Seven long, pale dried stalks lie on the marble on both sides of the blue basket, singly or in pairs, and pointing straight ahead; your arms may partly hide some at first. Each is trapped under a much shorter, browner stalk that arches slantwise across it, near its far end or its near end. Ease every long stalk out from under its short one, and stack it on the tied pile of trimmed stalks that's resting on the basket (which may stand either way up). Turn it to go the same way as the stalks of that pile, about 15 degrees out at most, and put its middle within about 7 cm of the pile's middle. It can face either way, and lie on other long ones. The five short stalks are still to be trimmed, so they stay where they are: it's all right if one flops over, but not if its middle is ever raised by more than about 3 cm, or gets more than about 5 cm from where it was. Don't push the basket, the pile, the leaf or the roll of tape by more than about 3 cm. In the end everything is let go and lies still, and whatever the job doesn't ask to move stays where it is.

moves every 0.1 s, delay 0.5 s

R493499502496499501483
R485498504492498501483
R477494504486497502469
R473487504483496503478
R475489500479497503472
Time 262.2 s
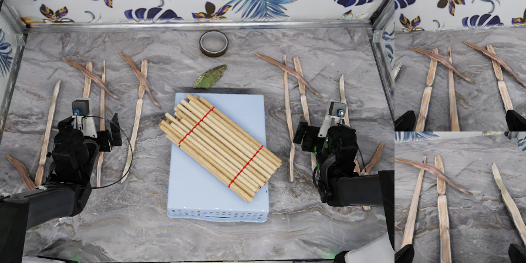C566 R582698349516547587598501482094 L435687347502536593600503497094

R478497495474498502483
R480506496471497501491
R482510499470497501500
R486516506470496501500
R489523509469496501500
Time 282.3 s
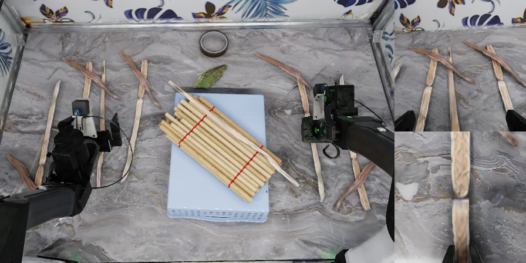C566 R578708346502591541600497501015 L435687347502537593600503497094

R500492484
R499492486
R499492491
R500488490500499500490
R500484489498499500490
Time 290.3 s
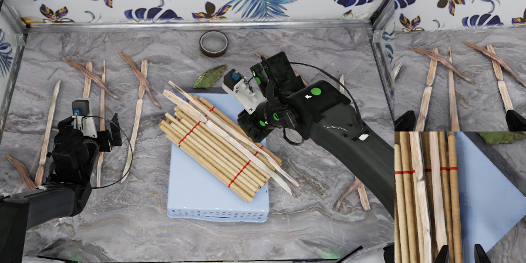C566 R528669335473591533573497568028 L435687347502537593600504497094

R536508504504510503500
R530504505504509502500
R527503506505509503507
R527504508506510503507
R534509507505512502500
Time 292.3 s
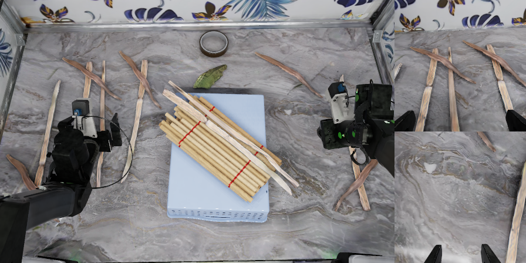C566 R583691339496590544599497514040 L435687347502537593600504497094

R526514507503503501500
R524513505502502501500
R513513505
R505512505503498500500
R500512504503497500500
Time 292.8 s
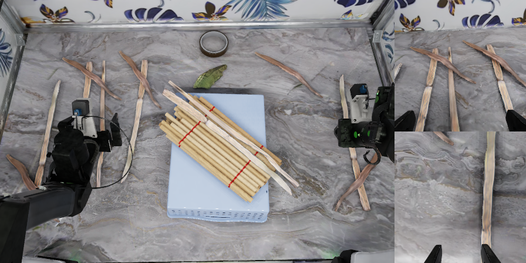C566 R596696341502590545600498501040 L435687347502537593600504497094

R500511503502498500500
R501509504502498501500
R501507504
R500508503
R500509502
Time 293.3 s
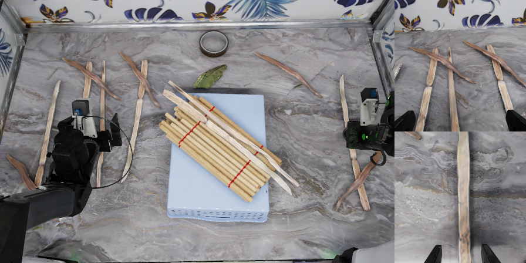C566 R604702341504589545600498496040 L435687347502537593600504497094

R499507502
R499504502
hold
hold
hold
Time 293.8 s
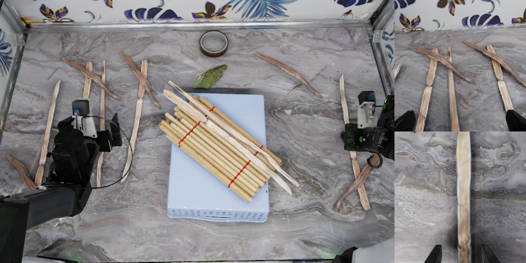C566 R604706342504589546600498496040 L435687347502537593600504497094

hold
hold
hold
hold
hold
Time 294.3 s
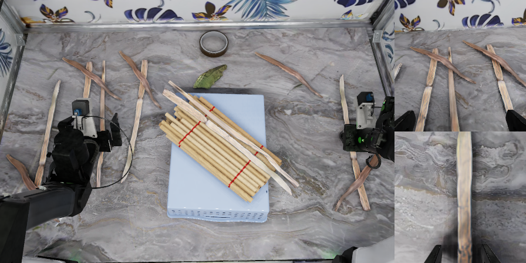C566 R604707342503589546600498497040 L435687347502537593600504497094

hold
R503501499
R505502499500501500500
R505503499500501500480
R502504500500501500480
